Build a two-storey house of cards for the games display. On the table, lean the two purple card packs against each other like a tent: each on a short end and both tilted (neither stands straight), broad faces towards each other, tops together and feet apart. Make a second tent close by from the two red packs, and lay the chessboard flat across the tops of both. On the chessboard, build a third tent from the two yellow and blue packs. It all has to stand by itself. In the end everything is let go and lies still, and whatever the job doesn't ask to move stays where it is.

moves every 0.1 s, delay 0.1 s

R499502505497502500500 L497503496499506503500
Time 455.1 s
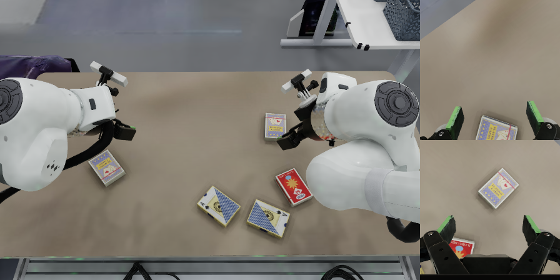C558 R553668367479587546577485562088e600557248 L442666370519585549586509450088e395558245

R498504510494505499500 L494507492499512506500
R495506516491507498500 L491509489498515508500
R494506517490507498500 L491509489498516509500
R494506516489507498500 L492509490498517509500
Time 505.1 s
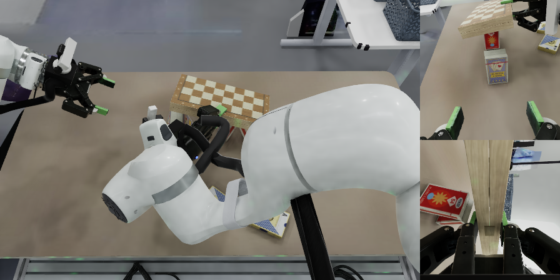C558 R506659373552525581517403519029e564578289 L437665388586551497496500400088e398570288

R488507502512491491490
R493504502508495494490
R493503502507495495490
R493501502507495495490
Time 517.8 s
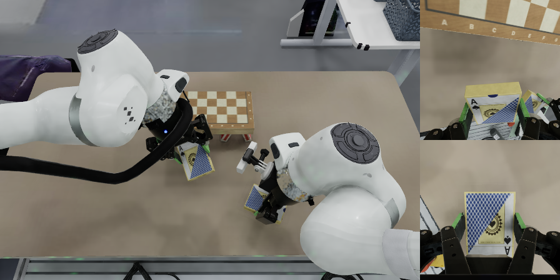C558 R532681325475596510542501591065e616558248 L490665345539592494590463523065e405559257

R489477522 L492484516508511497490
R490481520 L494486514507510497490
R490482521 L495487514507510497490
R489481524 L495486515509512497490
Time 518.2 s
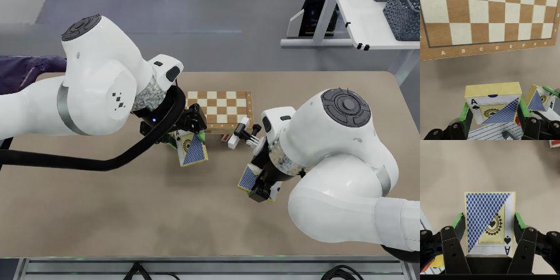C558 R528672334475596511542501591065e614558250 L488659352542591498591458504065e404559256

R491484521 L495487513507509498490
R491485521 L495488513507510497490
R491484524 L496488515509513497490
R492486521 L497490513506509497490
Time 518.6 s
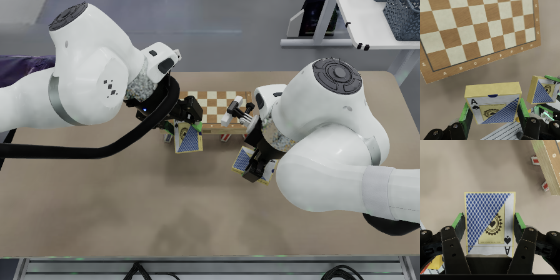C558 R525665343475596511542501591065e610557253 L486655357545589502588456484065e403559257

R492488520500499503490 L498490514507509497490
R490488522501498507490 L499490517510513496490
R490484530502496513490 L498488522511515496490
R489485530503494516490 L499491520511515496490
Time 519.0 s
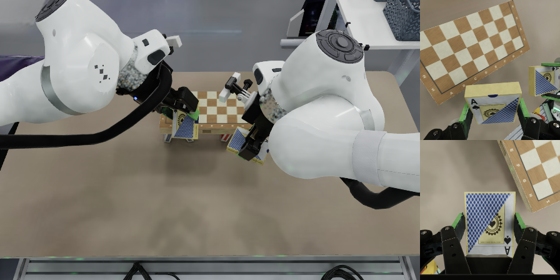C558 R522659353469594511540502592065e607557256 L485650364550586506581455463065e403559258

R489488527504494518490 L502493519511515496490
R490489526504494517490 L501494518511515495490
R488490526503494518490 L502497518511516496490
R488492526503495518490 L503498518511516496490
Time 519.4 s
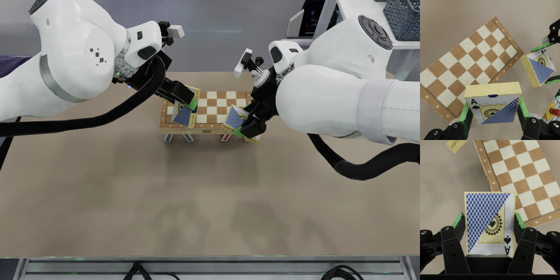C558 R518654364446584512531506595065e607558261 L485648372556582508568460438065e404560262

R489493524504495518490 L504500516511515496490
R489493522505494518490 L505501514511515495490
R488494520504494518490 L504502511511515495490
R489496520504494518490 L504503511511515496490
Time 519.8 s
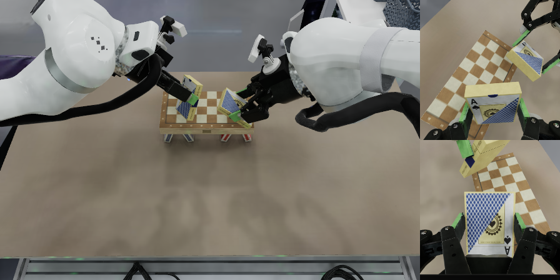C558 R514652373426567511522508597065e601559266 L487649378562578508549469419065e406562267

R488498518504495517490 L504503510511515496490
R488498516505495517490 L504503508510516496490
R493499509503497511490 L502501505506509497490
R494499508503497511490 L501500505506509497490
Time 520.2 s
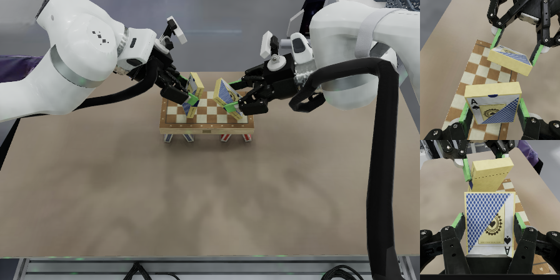C558 R510651379412548508513507599065e589561271 L489651381568574506530480407065e407563272

R492497507503496513490 L503499503509512497490
R494499508502497511490 L502501503506509497490
R495503507502497509490 L501501504506508497490
R491496505504497512490 L502499502508510497490
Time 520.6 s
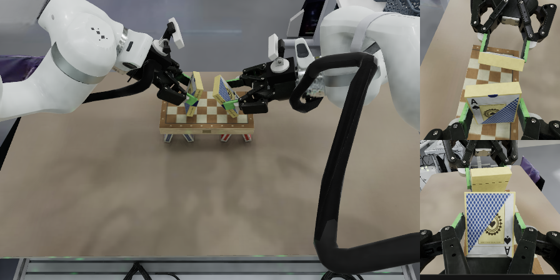C558 R508651381406534504507506600065e580564276 L489652383571571504516489402065e408564275

R495500506503497513490 L501500502506510497490
R496503506503497513490 L500501503505508498490
R492498505504495515490 L501500503505507498490
R495499505504496515490 L501499502503503498490
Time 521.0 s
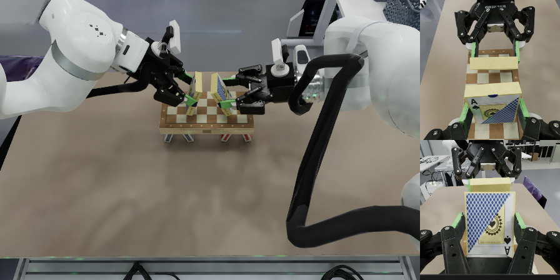C558 R505651383401516500501502600065e574569282 L490653384573568501503498400065e408565277

R499502505503497512490
R497498502501499506490
R498497502
R499498502
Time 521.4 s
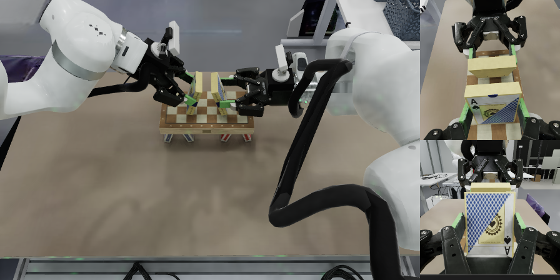C558 R505652384400503497497499600065e570575289 L490653384574567501501500400065e408565278

hold
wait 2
R496501501 L503502499
R493503501 L506504500
R494503501 L506504500
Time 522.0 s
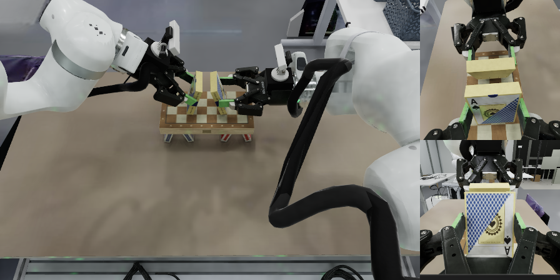C558 R503652384400503497497500600065e569575289 L491653383574567500501500400065e408566278

R497505502 L504505502
R498506501 L503506502500500501490
R498505501 L502506502
R499504501501499500490 L502505502
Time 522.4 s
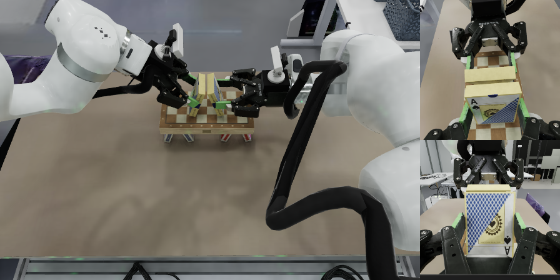C558 R502654384400503497497500600065e568575289 L492655384574568500501499400065e409566279

R501504501 L501504501
R501505500 L500505501
R500504499 L500505501
L501503501
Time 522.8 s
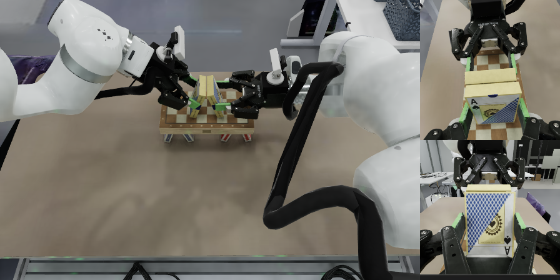C558 R502655384400503497497499600065e568576290 L492656384573568500501499400065e409566279

hold
hold
hold
R500501500500500500524 L500501501500500499523
R500501500500500500524 L500501500500500499523
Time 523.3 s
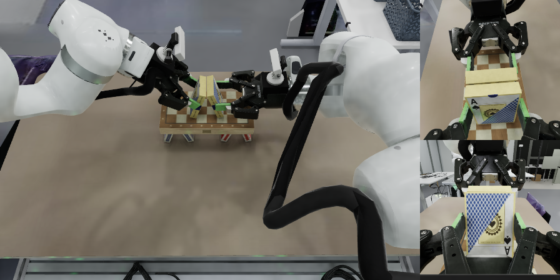C558 R502655384400503497497499600065e568577290 L492656384574568500501500400065e409567280

R500500500500500500524 L500500500500500500523
R500500500500500500516 L499500500500500500516
R510500500500500500507 L491492500500500500508
R520500500 L483485499
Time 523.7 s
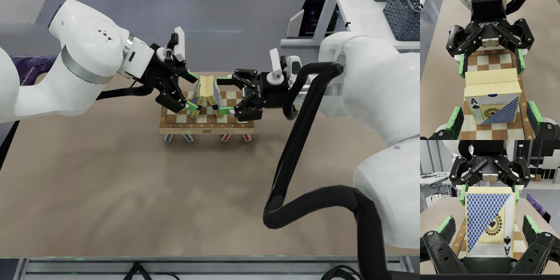C558 R502655384400503497497499600088e568577291 L492656384574567501501500400088e409566279

R526499499 L479480498
R523498498 L481483497
R518496498 L486486498
R517496498 L487485498
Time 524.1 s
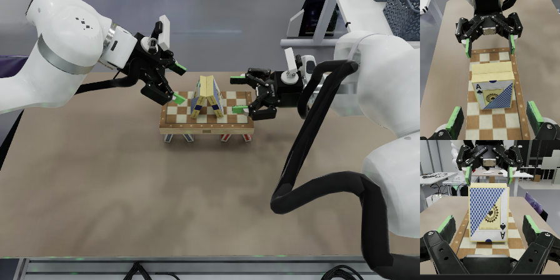C558 R512655385400503497497499600088e571576292 L484648384574567501501500400088e406564275

R516493498 L489484498
R514492498 L490485499
R508495498 L495492499
R507495498 L495493499
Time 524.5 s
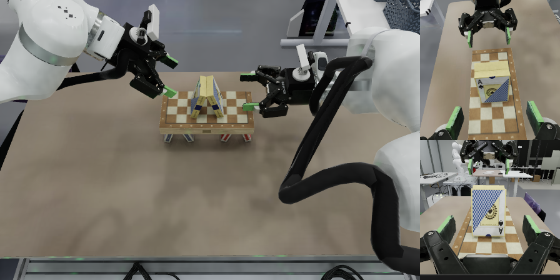C558 R517652385400503497497499600088e574575292 L481643384574567501501500400088e404563273

R507495497 L495491499
R509492498 L494488499
R509492498 L494489499
R506495498 L496493499
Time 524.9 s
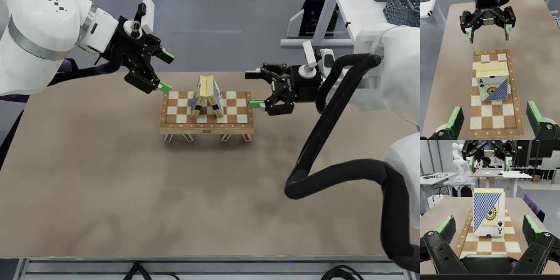C558 R520650385400503497497499600088e575573291 L479639384574567501501500400088e403563271

R505496498 L497494500
R504496498 L497495499
R504497498 L498497499499501501500
R502499498 L498499499
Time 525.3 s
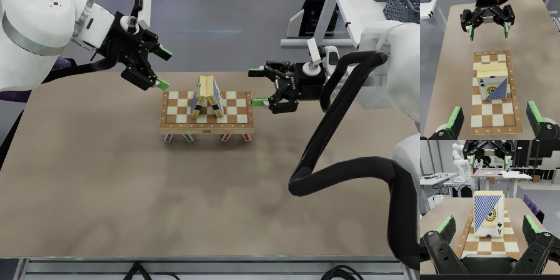C558 R522648385400503497497499600088e577573290 L478637384574567500501500400088e403562271

R501500498
R500500498
R500500498
hold
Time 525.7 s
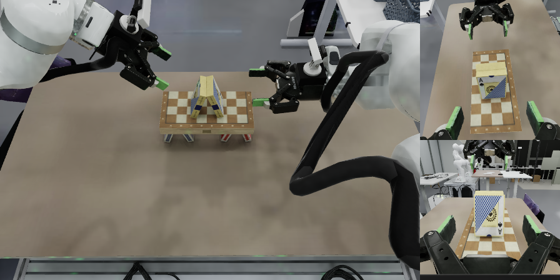C558 R522648385400503496496499600088e577572290 L477637383574568500500499400088e403562271

hold
hold
hold
hold
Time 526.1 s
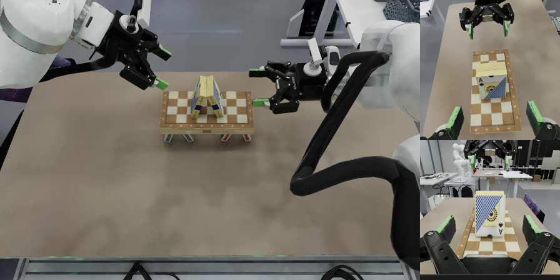C558 R522648384400503496496499600088e577572290 L477637383574568500500499400088e403562271

hold
hold
hold
hold
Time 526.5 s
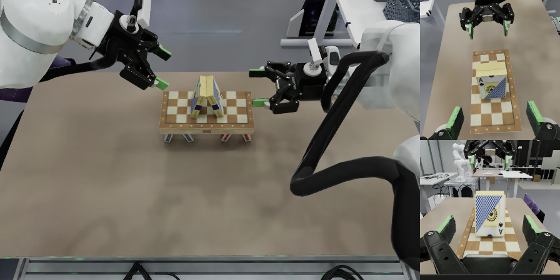C558 R522648384400503496496499600088e577572290 L477637383573568499500499400088e403562271

hold
hold
hold
hold
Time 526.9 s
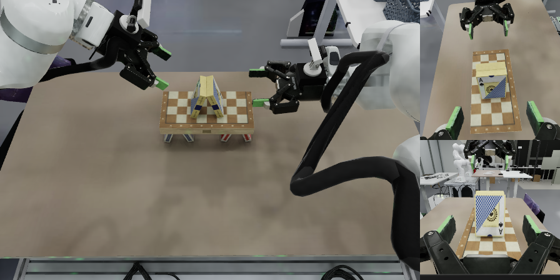C558 R522648384400503496496499600088e577572290 L477637383573568499500499400088e403562271

done
